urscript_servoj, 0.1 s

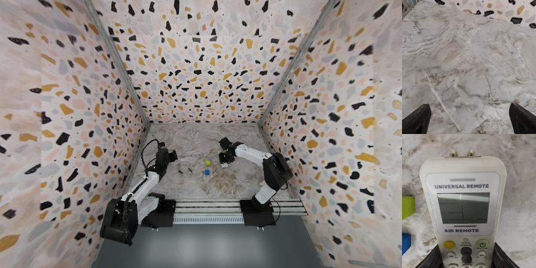R joints 31 98 64 -45 0 22, 290 -128 69, 18 12 -98, 17 -98 -8, 48. L joints -11 59 25 -1 -11 -19, 317 276 142, 84 4 -55, 16 -97 17, 89. Camera -139 49 877, 66 -1 -75, -1 -100 0
servoj([0.5424, 1.7038, 1.1176, -0.7865, -0.0050, 0.3805]) # right
rq_move(124) # right
servoj([-0.1897, 1.0247, 0.4411, -0.0199, -0.1969, -0.3385]) # left
rq_move(14) # left

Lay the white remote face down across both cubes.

servoj([0.5954, 1.5889, 1.0219, -0.5687, -0.0034, 0.2332]) # right
rq_move(241) # right
servoj([-0.1748, 1.0884, 0.5931, -0.2748, 0.0293, -0.4523]) # left
rq_move(18) # left
